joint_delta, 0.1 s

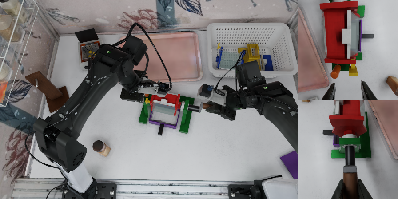R joints 15 83 62 -49 -32 -56, 280 -139 162, 14 60 -79, 97 -23 0, 21. L joints -28 107 105 -81 11 74, 314 97 199, 1 -22 -97, -97 21 -6, 39. Camera -11 7 905, 40 8 -91, 2 -100 -8

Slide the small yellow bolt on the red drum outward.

R500500500500500500479 L481519548481552488501
